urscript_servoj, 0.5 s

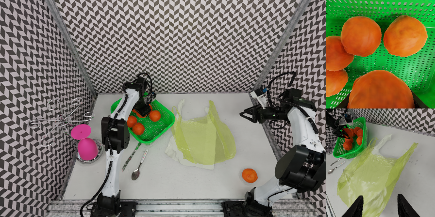R joints -23 94 90 -69 -54 -45, 366 -313 260, 47 67 -58, 60 -72 -35, 48. L joints -13 135 130 -75 0 30, 487 200 110, 16 -3 -99, -67 -74 -9, 61. Camera -120 67 903, 63 1 -78, 0 -100 -1
servoj([-0.3974, 1.6492, 1.5651, -1.1989, -0.9417, -0.7914]) # right
rq_move(125) # right
servoj([-0.2226, 2.3572, 2.2745, -1.3058, -0.0043, 0.5197]) # left
rq_move(91) # left

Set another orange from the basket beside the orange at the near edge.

rq_move(127) # right
servoj([-0.4085, 2.1326, 2.2202, -1.4660, 0.0132, 0.2634]) # left
rq_move(106) # left
